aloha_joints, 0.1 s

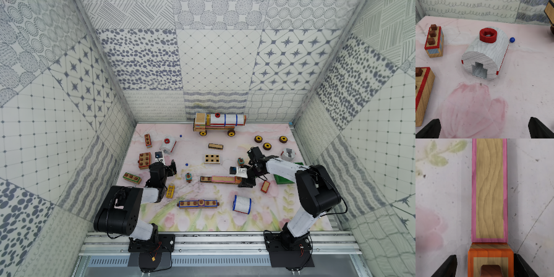R joints 19 99 55 -33 -26 -64, 286 -122 30, 3 48 -88, 100 -7 0, 55. L joints -7 85 20 42 -11 -6, 375 293 77, 90 8 -43, 11 -99 4, 87. Camera -112 59 894, 63 -1 -78, -1 -100 0
[-0.115, 1.491, 0.344, 0.725, -0.194, -0.109, 1.00, 0.337, 1.732, 0.961, -0.582, -0.451, -1.115, 0.63]

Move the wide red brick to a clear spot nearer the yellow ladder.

[-0.115, 1.491, 0.344, 0.725, -0.194, -0.109, 1.00, 0.331, 1.726, 0.965, -0.578, -0.465, -1.114, 0.63]
